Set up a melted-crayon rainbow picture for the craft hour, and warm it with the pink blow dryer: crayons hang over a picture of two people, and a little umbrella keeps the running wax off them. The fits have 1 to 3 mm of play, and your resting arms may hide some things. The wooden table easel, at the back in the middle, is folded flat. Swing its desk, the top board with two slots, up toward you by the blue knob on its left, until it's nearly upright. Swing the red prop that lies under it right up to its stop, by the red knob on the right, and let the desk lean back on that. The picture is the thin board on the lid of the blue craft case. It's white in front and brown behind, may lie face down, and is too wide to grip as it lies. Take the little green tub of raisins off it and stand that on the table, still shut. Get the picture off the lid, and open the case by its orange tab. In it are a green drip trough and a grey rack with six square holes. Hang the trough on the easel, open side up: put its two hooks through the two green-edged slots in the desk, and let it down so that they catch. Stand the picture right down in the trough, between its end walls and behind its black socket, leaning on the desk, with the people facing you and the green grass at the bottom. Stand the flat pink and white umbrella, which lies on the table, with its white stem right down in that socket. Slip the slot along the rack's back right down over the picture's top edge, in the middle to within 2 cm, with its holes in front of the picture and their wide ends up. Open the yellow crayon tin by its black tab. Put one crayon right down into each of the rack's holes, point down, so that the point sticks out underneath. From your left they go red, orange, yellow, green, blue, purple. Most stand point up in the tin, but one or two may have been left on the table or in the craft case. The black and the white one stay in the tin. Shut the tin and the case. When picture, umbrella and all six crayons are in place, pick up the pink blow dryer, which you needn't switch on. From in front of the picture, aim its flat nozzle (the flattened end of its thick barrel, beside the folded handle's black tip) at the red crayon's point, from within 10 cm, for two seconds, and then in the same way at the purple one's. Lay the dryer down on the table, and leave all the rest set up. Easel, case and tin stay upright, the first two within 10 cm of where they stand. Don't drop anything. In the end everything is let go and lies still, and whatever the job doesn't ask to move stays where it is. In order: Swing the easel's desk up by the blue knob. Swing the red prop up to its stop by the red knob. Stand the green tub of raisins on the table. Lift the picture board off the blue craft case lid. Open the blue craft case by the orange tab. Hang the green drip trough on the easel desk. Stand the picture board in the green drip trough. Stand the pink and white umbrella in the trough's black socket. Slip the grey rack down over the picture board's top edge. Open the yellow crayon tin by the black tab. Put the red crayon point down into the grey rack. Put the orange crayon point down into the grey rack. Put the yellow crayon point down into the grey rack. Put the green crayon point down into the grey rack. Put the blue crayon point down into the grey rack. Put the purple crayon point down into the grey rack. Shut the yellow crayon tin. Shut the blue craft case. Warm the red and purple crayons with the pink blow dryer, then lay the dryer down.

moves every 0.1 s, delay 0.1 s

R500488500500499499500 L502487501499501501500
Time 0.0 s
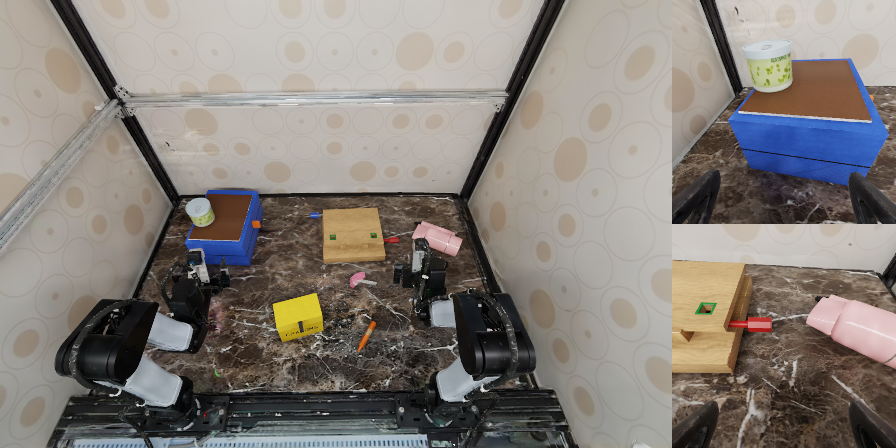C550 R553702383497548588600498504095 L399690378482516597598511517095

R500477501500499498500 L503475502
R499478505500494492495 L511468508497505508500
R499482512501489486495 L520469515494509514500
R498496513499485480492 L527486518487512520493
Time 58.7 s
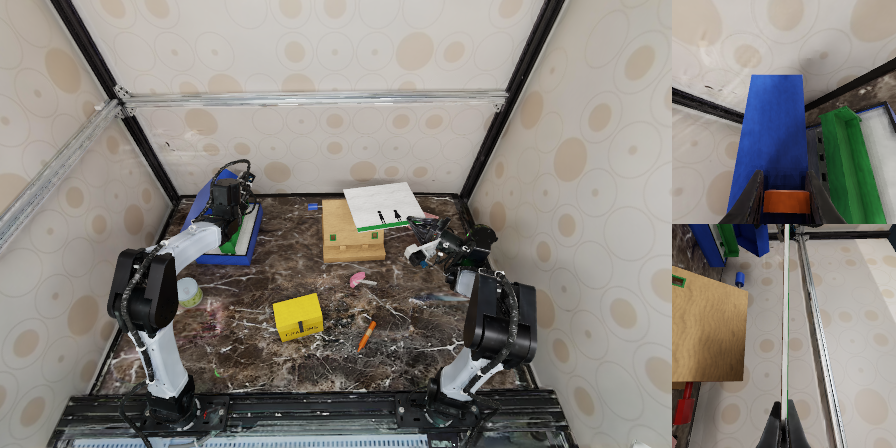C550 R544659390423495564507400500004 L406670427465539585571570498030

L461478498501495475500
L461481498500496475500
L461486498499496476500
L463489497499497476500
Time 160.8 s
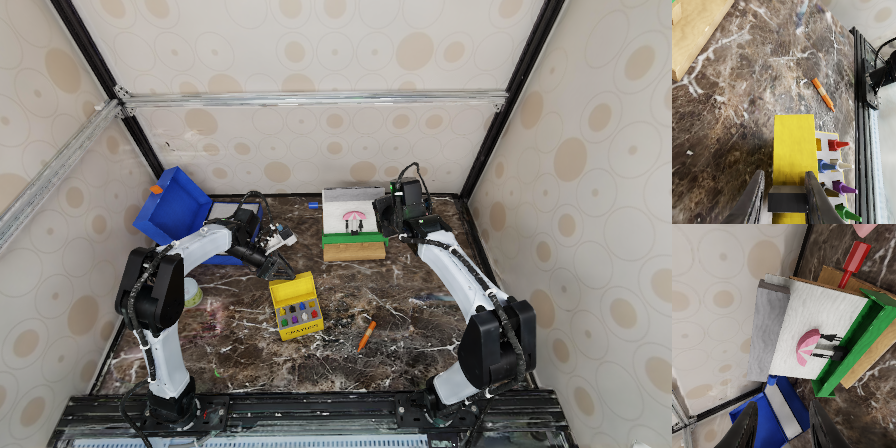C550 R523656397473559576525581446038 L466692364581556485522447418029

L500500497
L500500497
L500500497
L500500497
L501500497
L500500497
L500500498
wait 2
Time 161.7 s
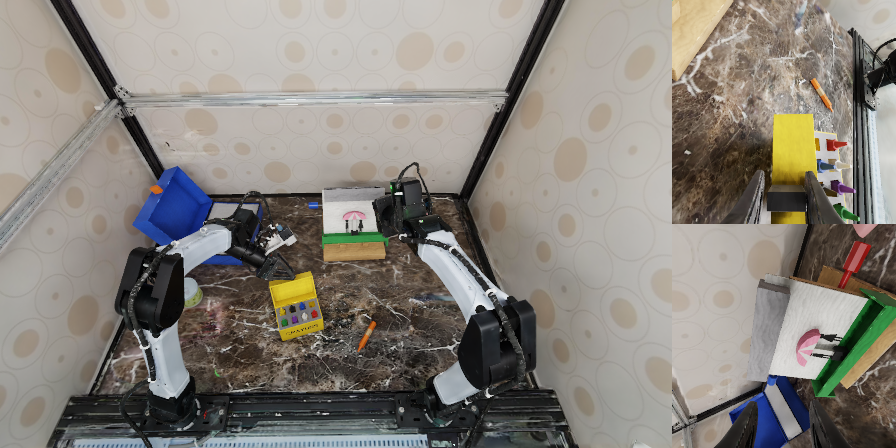C550 R523656397473559576525581446038 L466692364581556485522446419029

hold
L500501499500500500517
L499501499500500501517
L499501499500500501510
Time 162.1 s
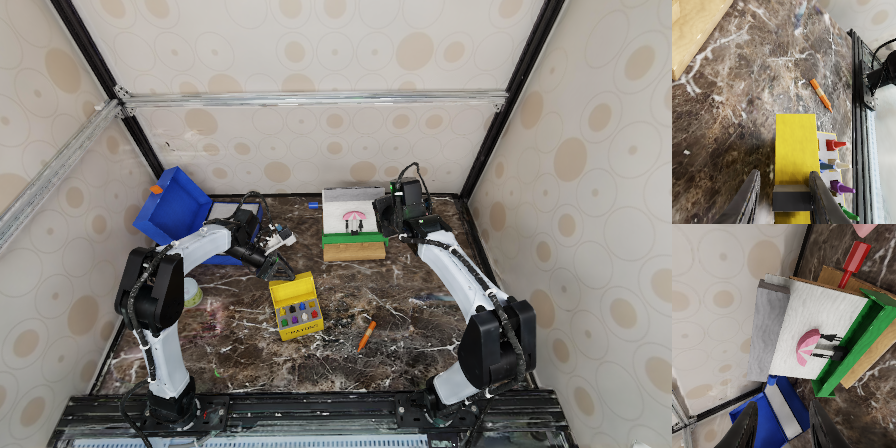C550 R523656397473559576525581446038 L466692364582555485522445419040

hold
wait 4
L490494502
L481487504
L475477503501501504500
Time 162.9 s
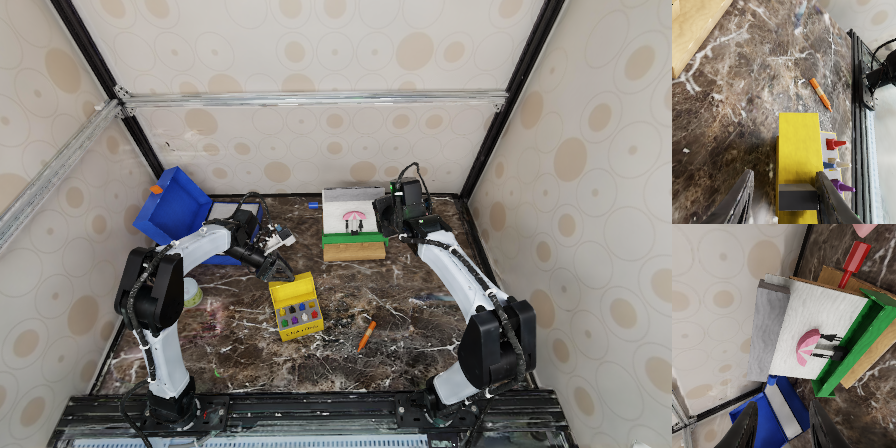C550 R523656397473559576525581446038 L465692363581556484522445420045

L474469505503502505500
L488464499506504511500
L501462489507505516500
L511469480509506520495
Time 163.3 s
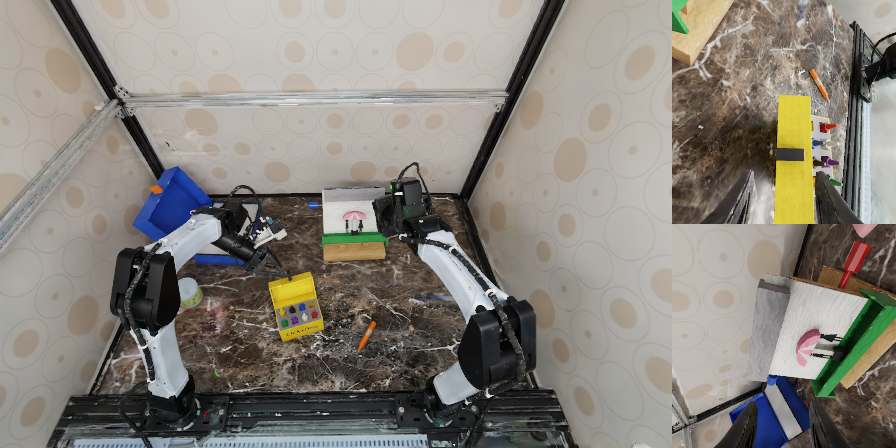C550 R523656397473559576525581446038 L459684363575564482526447419045

L518474475510506521495
L520486473512505521492
L520496475513504521494
L512499488511501514500
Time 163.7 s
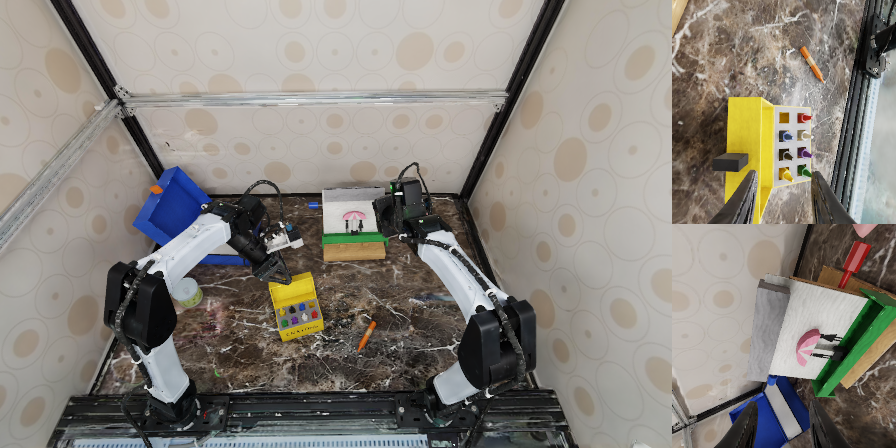C550 R523656397473559576525581446038 L466679352560578480525459412038

L514502490513501512494
L517503491516501512495
L515501495515500509500
L519503495517500506495
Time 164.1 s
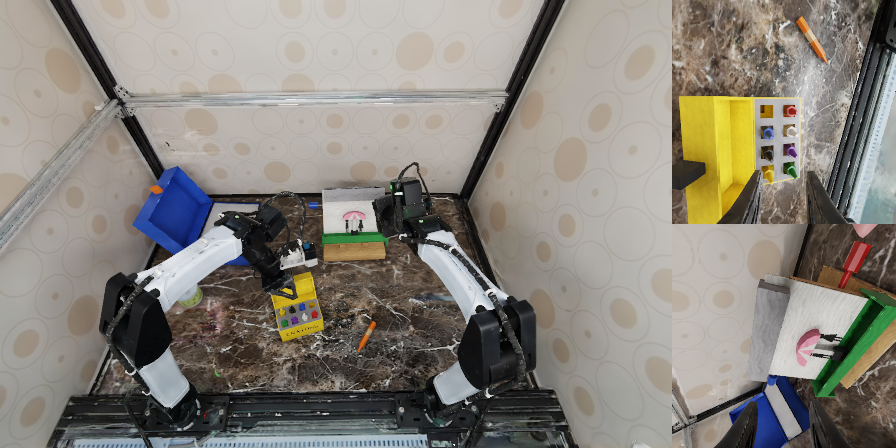C550 R523656397473559576525581446038 L470682343544588483525470408031

L515506502518498504495
L514510505518497504500
L516504508516497502500
L515502512515496499500
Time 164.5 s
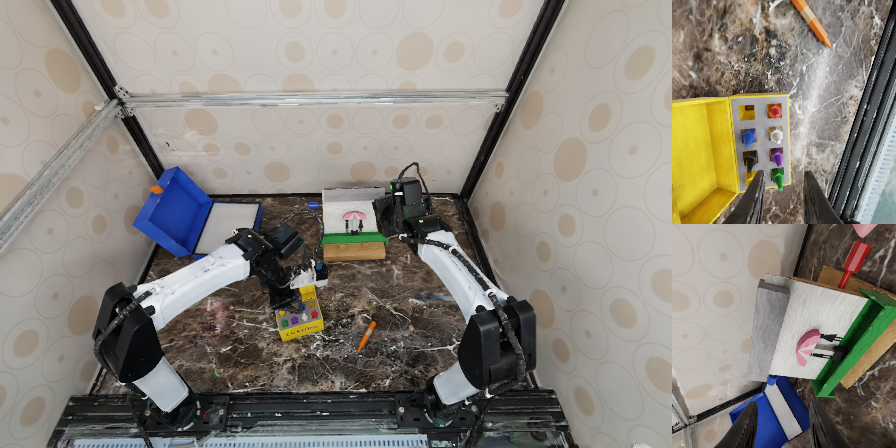C550 R523656397473559576525581446038 L472687336534593490524481405027

L513501515514495497500
L512500514514495497500
L513498513513496496500
L514497513512497495500
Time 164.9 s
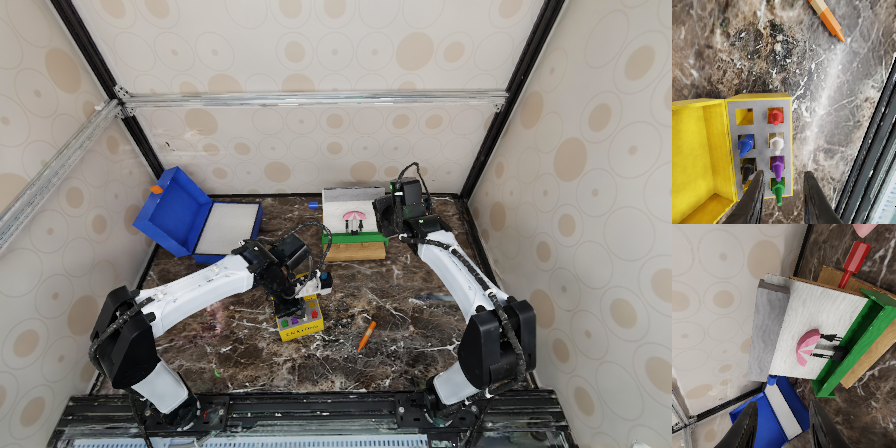C550 R523656397473559576525581446038 L473691336530595498525490404027

L513497513511497495500
L514496513511497495500
L514495513510497495500
L513492513509497494500
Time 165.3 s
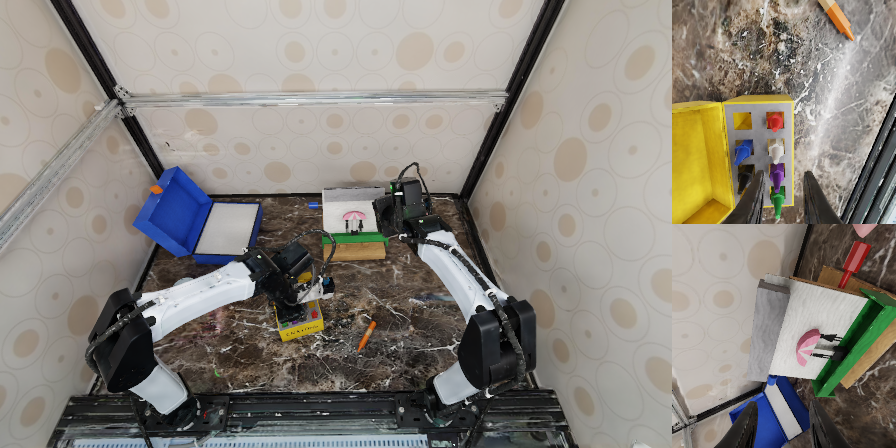C550 R523656397473559576525581446038 L474694335529596503526495404027

L512490514508497494500
L511489513507498494500
L511488512507498494500
L511488512506499494500
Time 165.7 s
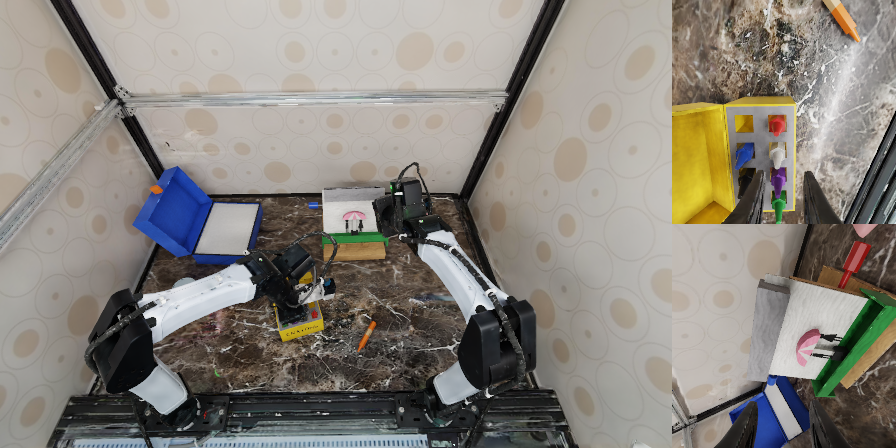C550 R523656397473559576525581446038 L474695336528596505527497404027

L511488512506499494500
L510490510505499494500
L508491508504499496500
L506493506503499497500
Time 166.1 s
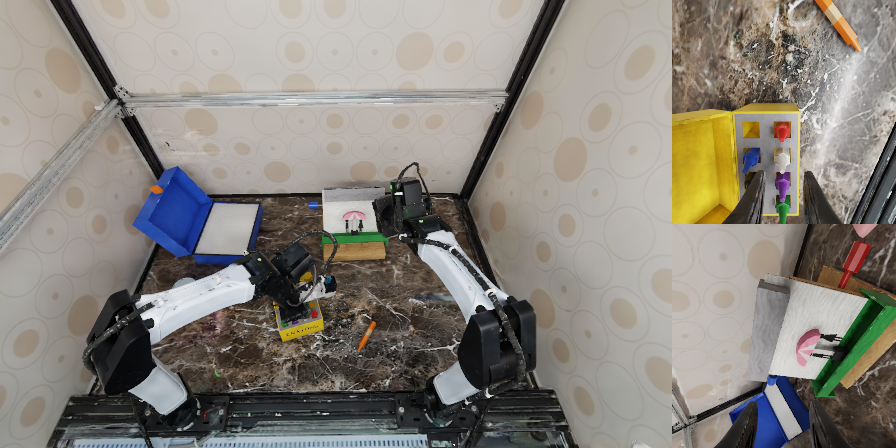C550 R523656397473559576525581446038 L476693337531595508527499404027

L503496504
L502497502
L501498501
hold
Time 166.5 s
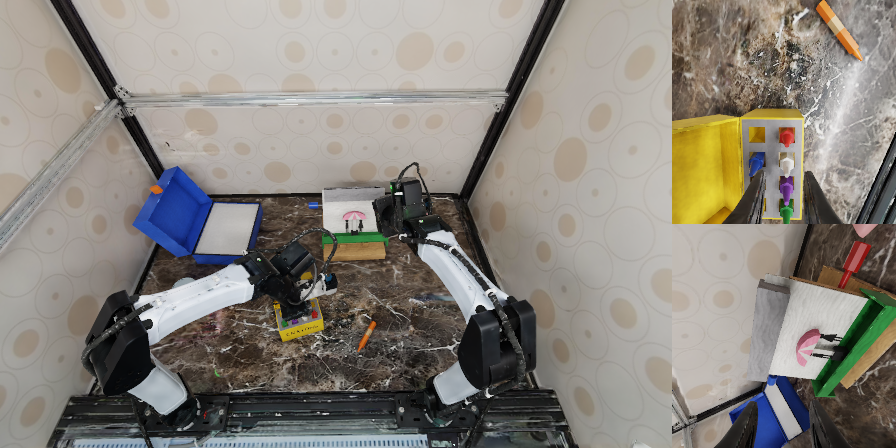C550 R523656397473559576525581446038 L477692339533594510528501404027

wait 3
L504510501
L508520501499499500500
L509526502
L508534500
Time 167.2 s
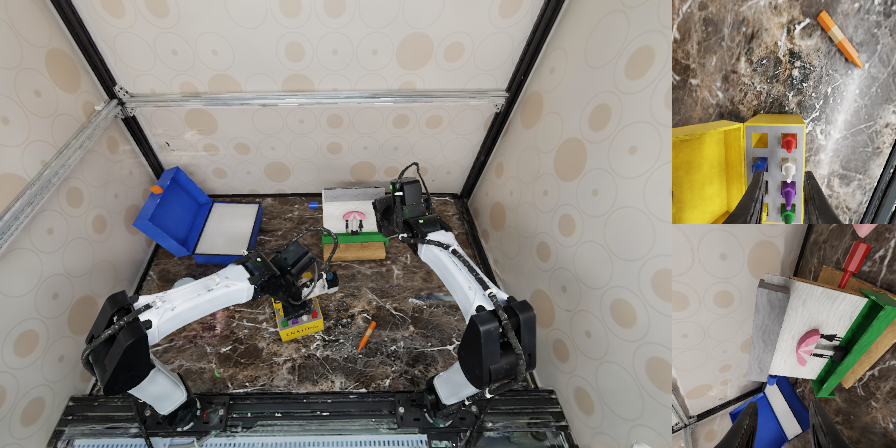C550 R523656397473559576525581446038 L479692340535593512528502404027

L506539500497499503500
L505540499497499503500
L503531499497499502500
L500524499498499502500
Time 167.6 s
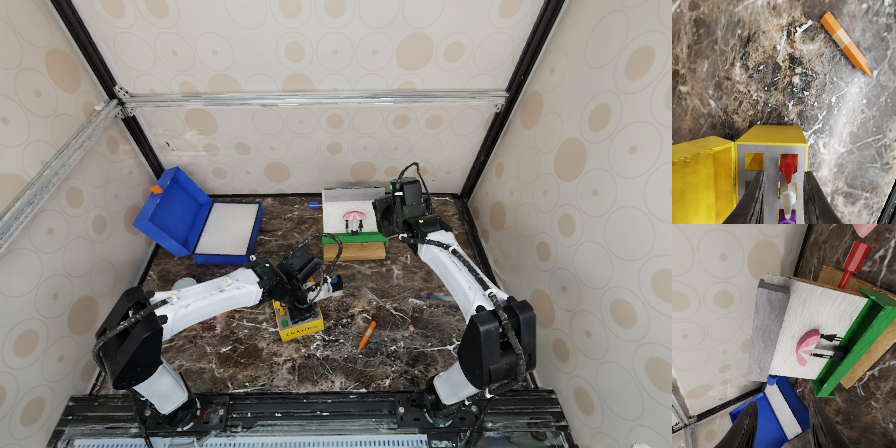C550 R523656397473559576525581446038 L482698340536593512529502404027

L499518498498500503500
L497517497497500503500
L496518496497500504492
L496518495496500504492
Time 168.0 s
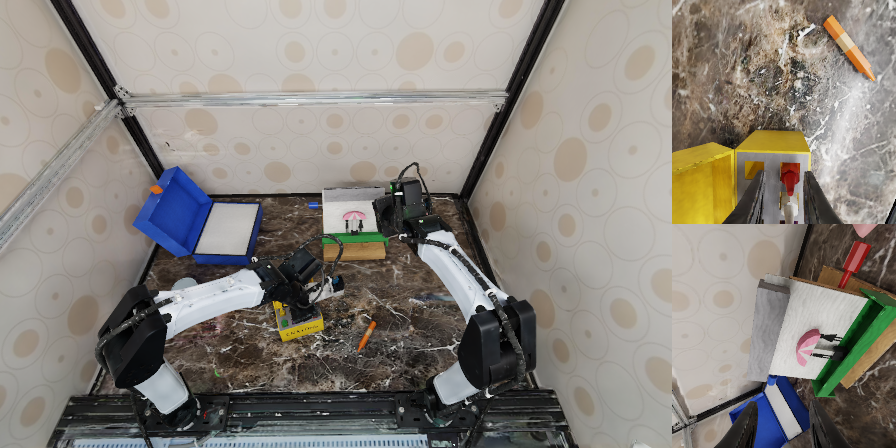C550 R523656397473559576525581446038 L482699341537592514530502405026

L496517495497500504485
L496511496497500503487
L498505498499500501490
L498504499499500501491
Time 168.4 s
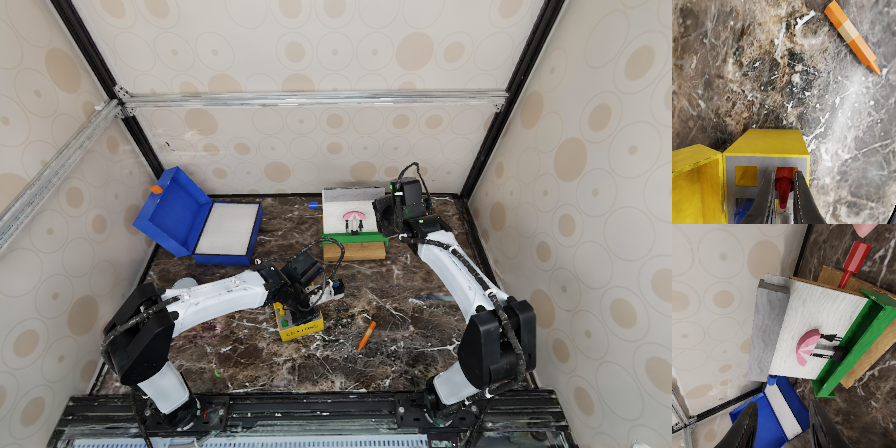C550 R523656397473559576525581446038 L482702340535593512530501404013

L498504499499500501495
L498504499499500501495
L498504499499500501495
L498504499
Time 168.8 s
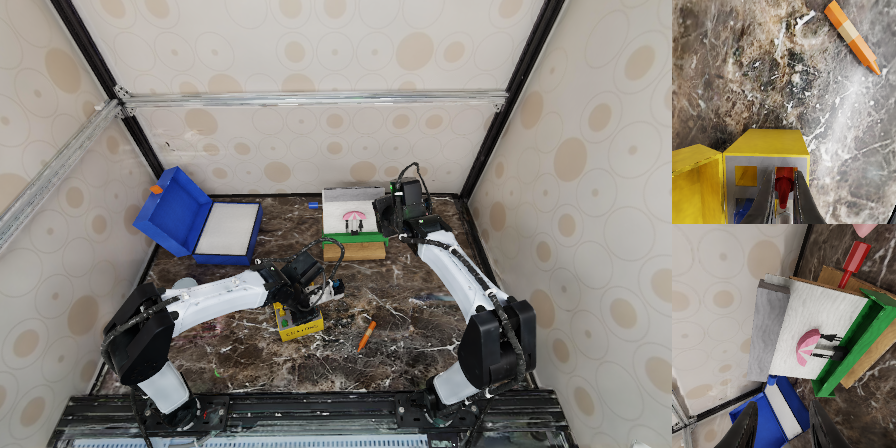C550 R523656397473559576525581446038 L482702340535593511530501404013

L498504499
L498504499
L498491499
L498479498
L498466498
L499453499
L498447499
L497445498
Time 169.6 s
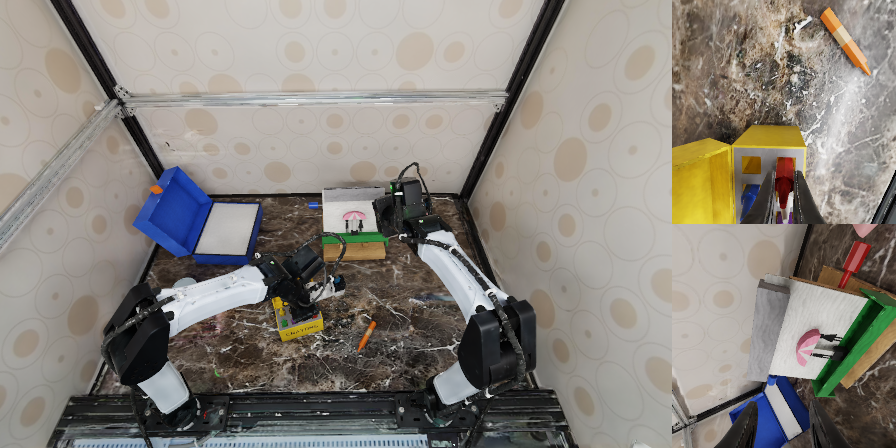C550 R523656397473559576525581446038 L482697340533594510530500404013

L497443497
L496441497
L495442501504498494490
L494446506507496490490
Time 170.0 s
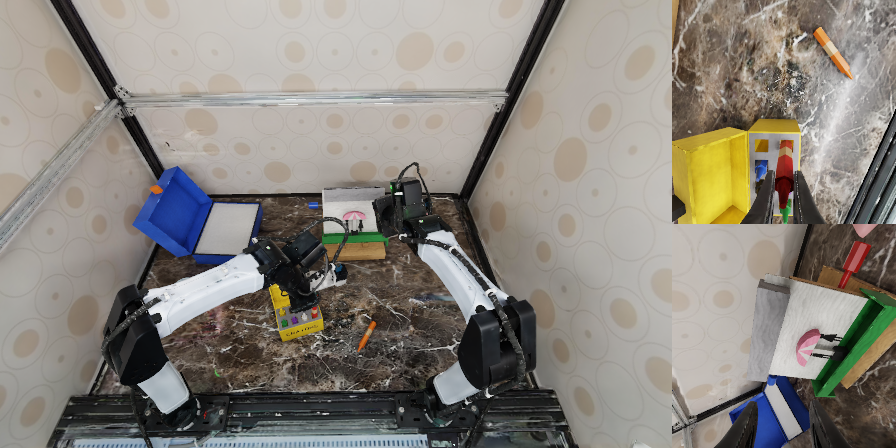C550 R523656397473559576525581446038 L483684341532594510530500404013

L494454510510494484490
L495457516513492479490
L499462520515491476490
L504463523516492473490
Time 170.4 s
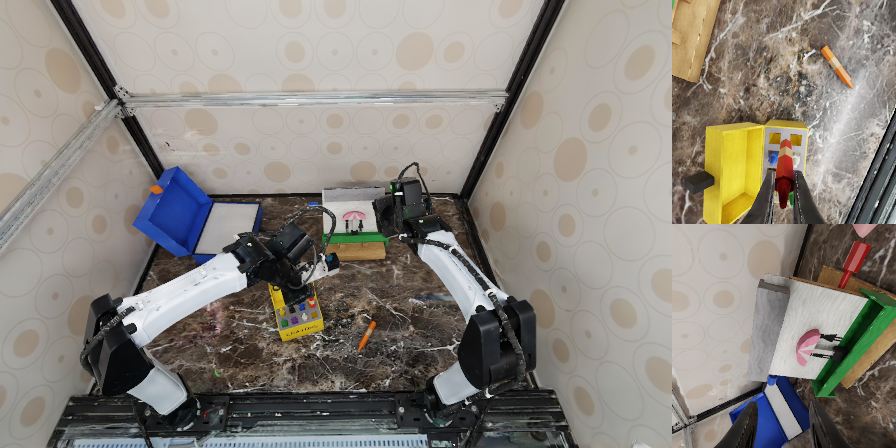C550 R523656397473559576525581446038 L479677343540590518536503407013

L509461526518493471490
L510458527520493470490
L512453528521494469490
L512449529522494469490
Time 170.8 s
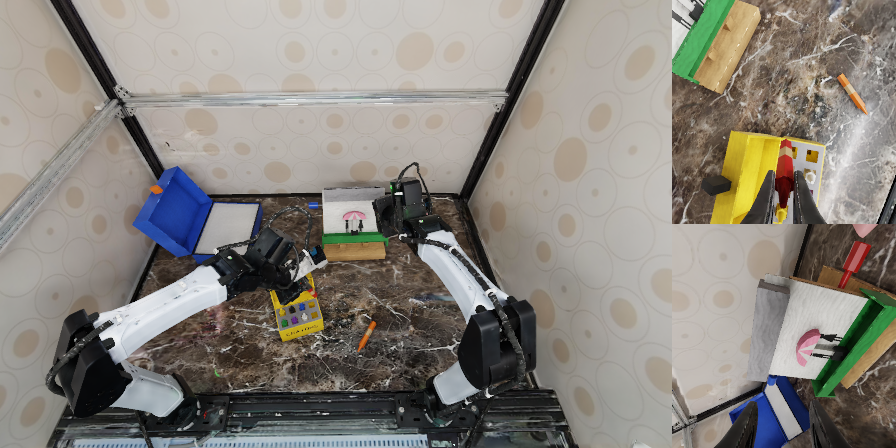C550 R523656397473559576525581446038 L478676349553579532545506411013

L511447530523495469490
L510446530524495469490
L509444529525496469490
L509442528526496469490
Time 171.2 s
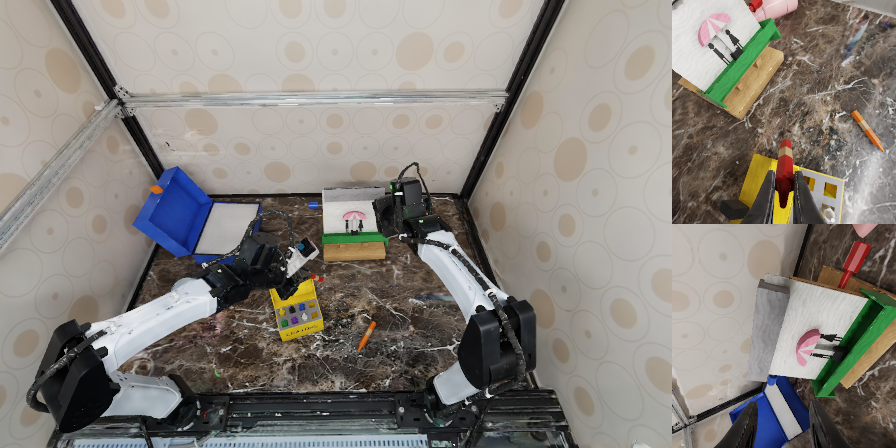C550 R523656397473559576525581446038 L479674357564561546553508415013

R487496492502496504500 L508439528528497469490
R474493484503491508500 L507436527529498469490
R476493484503492508500 L506438520524499474490
R470485480505490511500 L506441518523500476490
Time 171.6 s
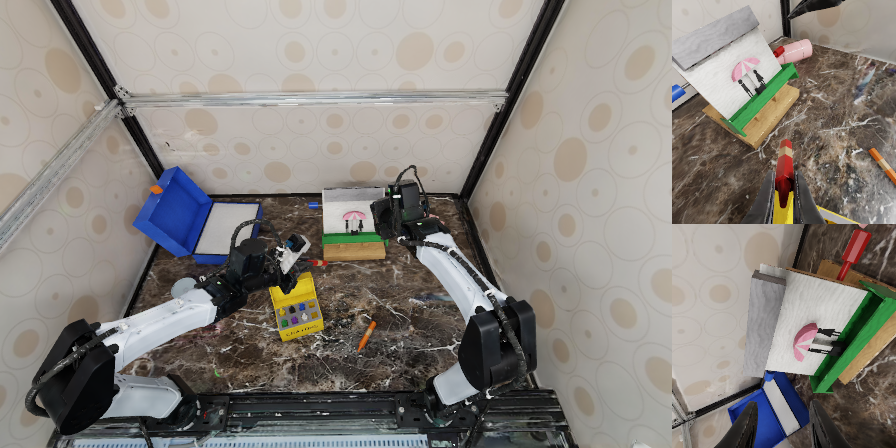C550 R520657395469559574526580446038 L479669364572539558559510420013

R467478479507488514500 L505446517523500477490
R467479479507488514500 L503455515520500480490
R465479479507487514500 L502456515520500481490
R466479480507487514500 L501452514521500481490
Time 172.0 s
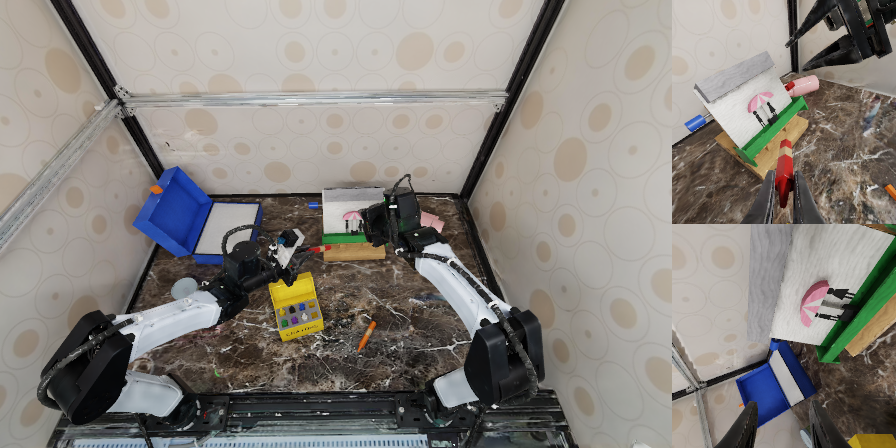C550 R511655389456553572523584452038 L480664370575520563562511422013

R468481481506488513500 L501452512521501481490
R474481484505490511500 L500456508519501484490
R479481486505491510500 L499457506517501485490
R482483488504493509500 L499458504516501487490
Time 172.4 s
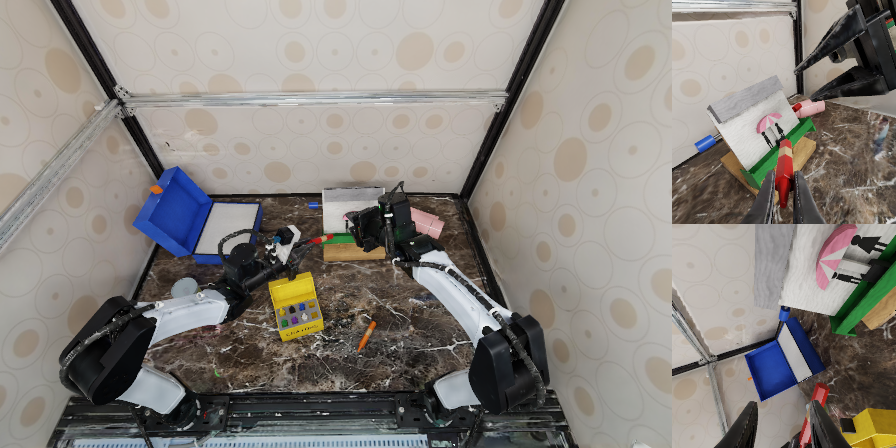C550 R503653384444547568520588456038 L481661374576505565564512424013

R484485488504493508500 L498462504515501488490
R485486489504494507500 L498466502513501490490
R488486490504494507500 L498469502512501491490
R489486490503495506500 L498469501511501491490
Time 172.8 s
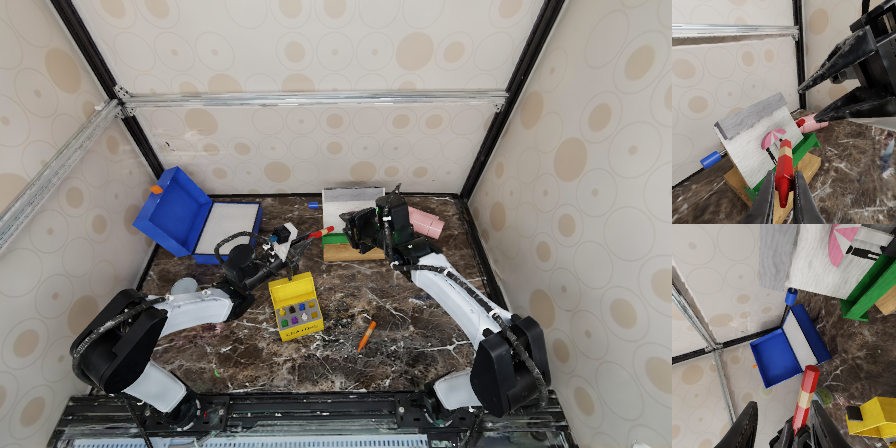C550 R499652382438543566518589459038 L481658376576495565565513425013

R489486490503495506500 L498470501511501492490
R488486489503495506500 L498471501511501492490
R491487491503496505500 L498472501510501493490
R494489493503497504500 L498473500509501494490
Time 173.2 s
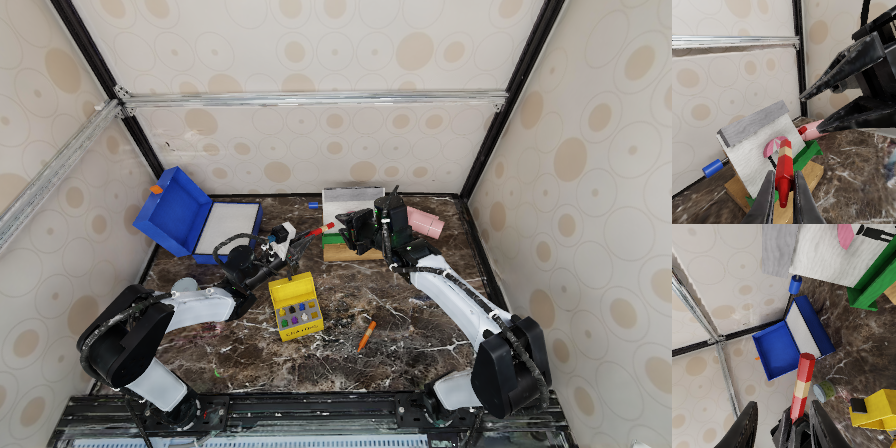C550 R496651381434541564517590460038 L481656377575489565566514426013

R496489495503498504500 L498474499508501495490
R497490495503498503500 L498474498507500495490
R497490495503498503500 L499475498507500495490
R498490495502498503500 L499476498507500495490
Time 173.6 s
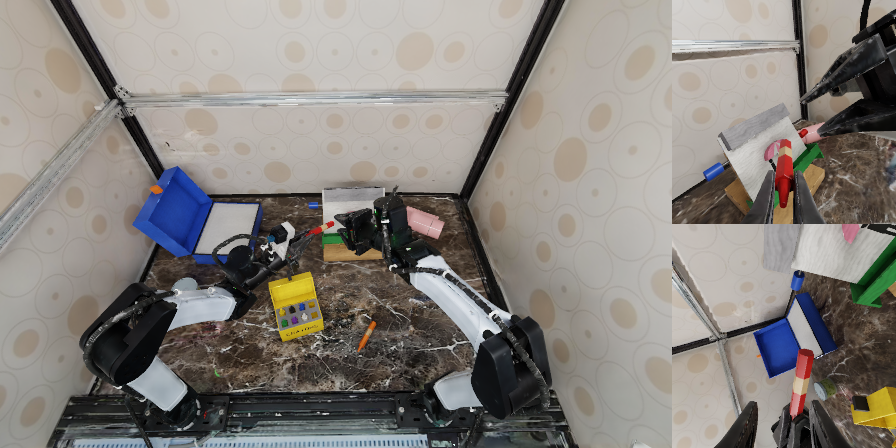C550 R496650380433540563516590460038 L481655377575487564566514426013

R498491495502499503500 L499477499506500496490
R498494497 L499481499505500497490
R499498499 L499484500504500498490
L499487499503500498490
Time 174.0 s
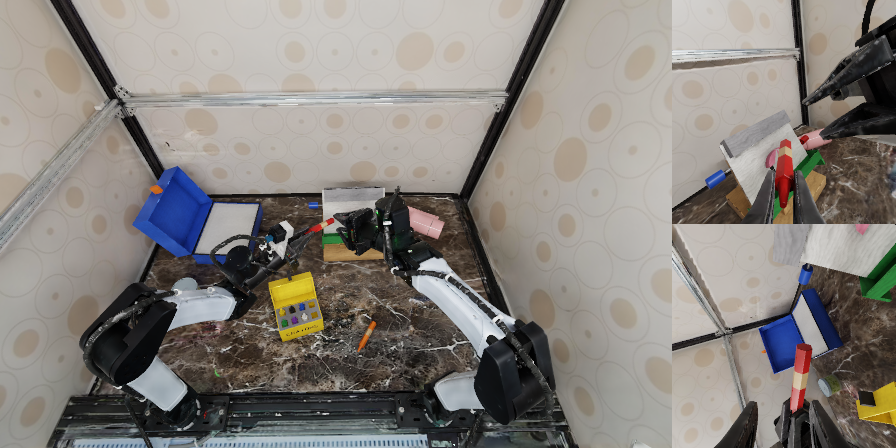C550 R495647379432536563514592463038 L481652377575483564566515426013

R500502501 L499490499
R501502501 L499493499
R501502501 L500497500
R501502501
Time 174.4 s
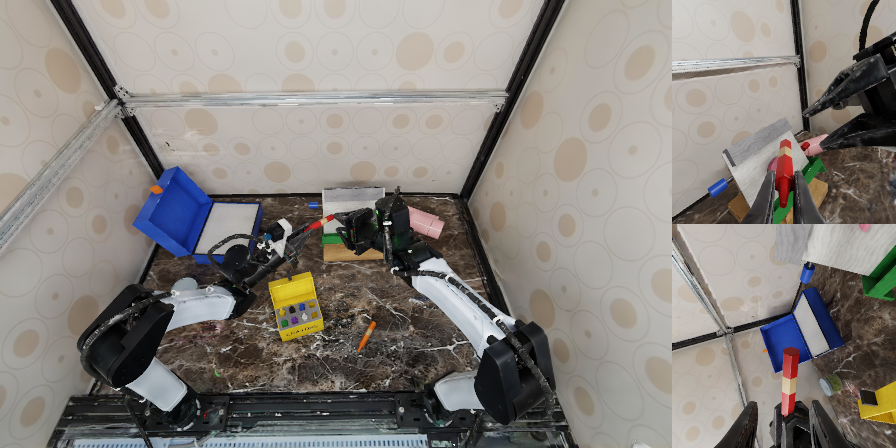C550 R495647379431536563514592463038 L481649377575481564566516427013

R501502501 L500502500
R500502500 L500502500
R500502500 L500502500
R500502500 L500502500
R501502501 L500502500
R500502501 L500502500
R500502500 L500502500
L500502500
R500502500 L500502500
L500502500
L500502500
R494505508
R489509513
R488509515 L500502500
R487503515500500501500
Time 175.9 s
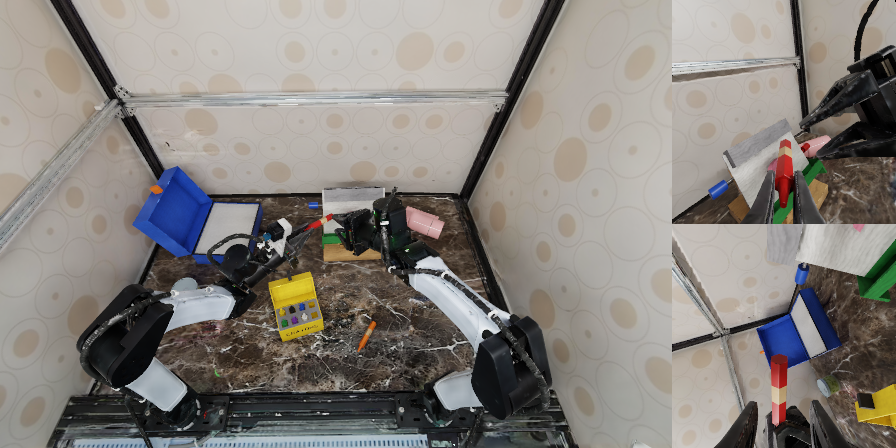C550 R494651380432538562515591460038 L481649377575480563566516427013

R489493515503500502500
R489488515504501503500
R491486512505501503500
R492488511504501502500
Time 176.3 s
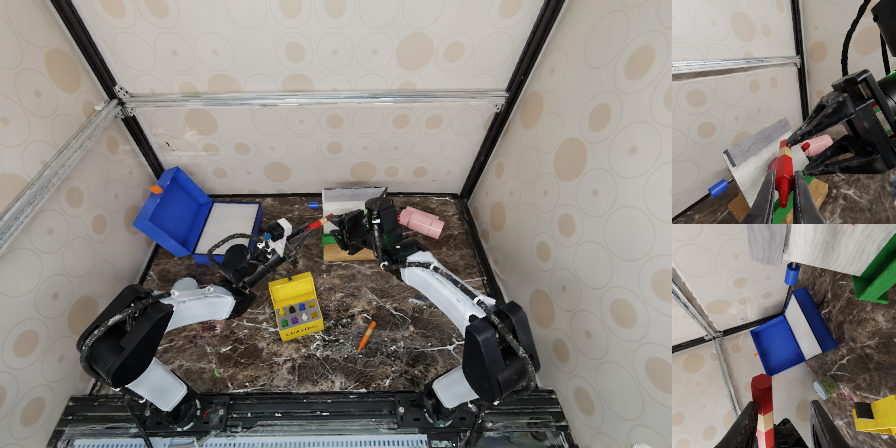C550 R491655383431540561515590458038 L480650377574481564567515427013

R492488511504501502500
R491489512504501502500
R490491512504501501500
R490492512504501501500 L502500498
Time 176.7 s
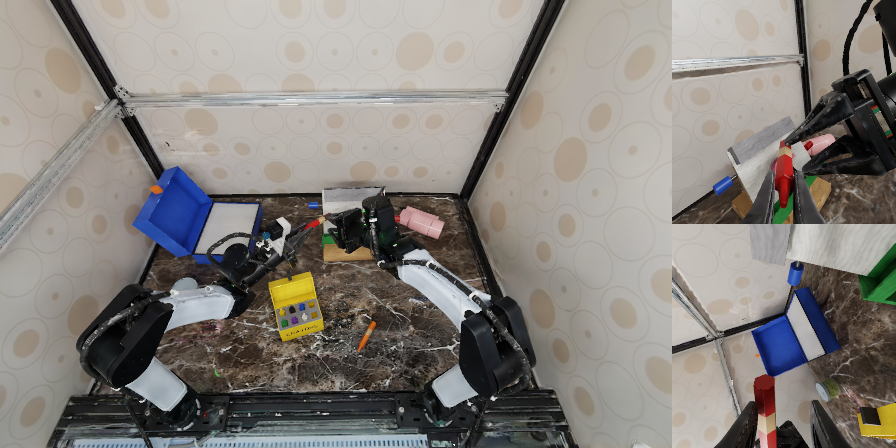C550 R489655385431539561515590459038 L479650378573481565568515428013

R492491511503501501500 L503499497
R494491509503501501500 L504499495501503500490
R495490507503501501500 L505499494501504500490
R496491506503501501500 L503498497
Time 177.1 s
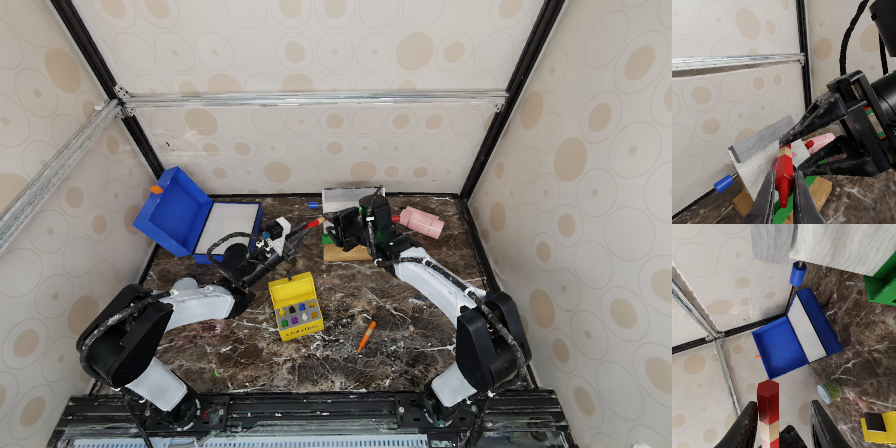C550 R488655386431539561515590459038 L480650378574482564567515427013

R497489506503501501500 L498498502
R498489506503501501492 L496499504
R498490506503501501492 L496499504
R499494503502501501484 L496499504
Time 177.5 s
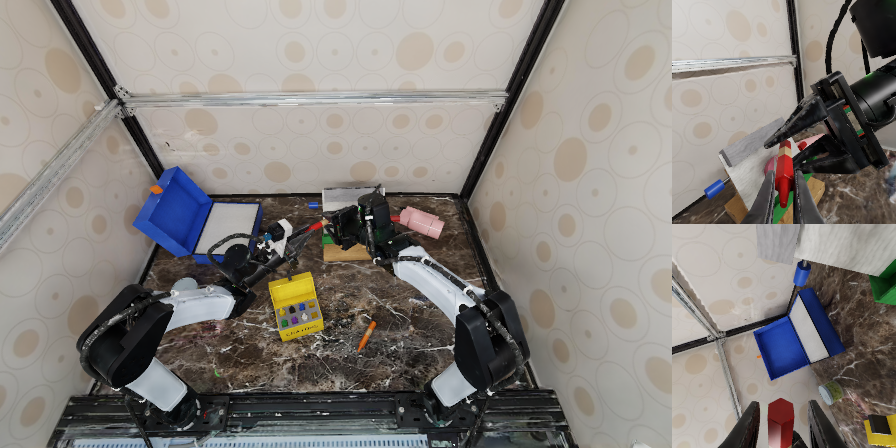C550 R487654387431538562514591460033 L481650376576481562565516425013

R499498502501500501484 L497500503
R500501501500500500485 L498500502
R500500500500500500488 L499501502
R500499500500500500490 L500502501
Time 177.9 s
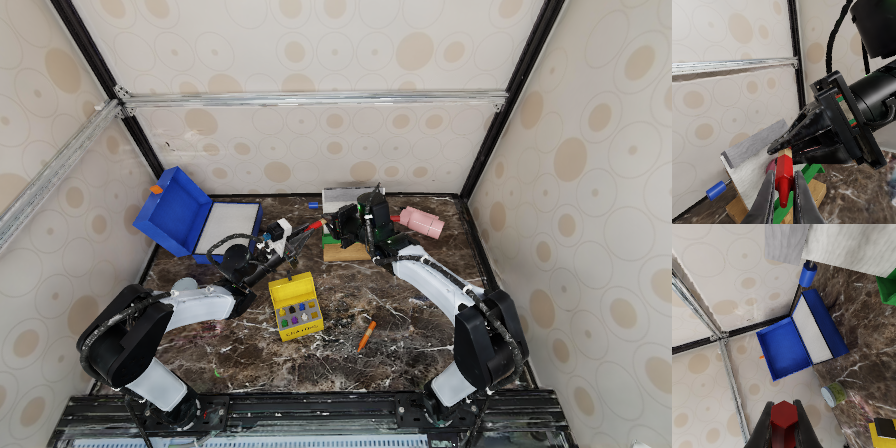C550 R487653387431537562514591461013 L481649376576480562565516426013

R501499500500500500491 L500502501
R500499500500500500495 L500502501
R500499500500500500495 L500502501
R501499500500500500495 L500502501
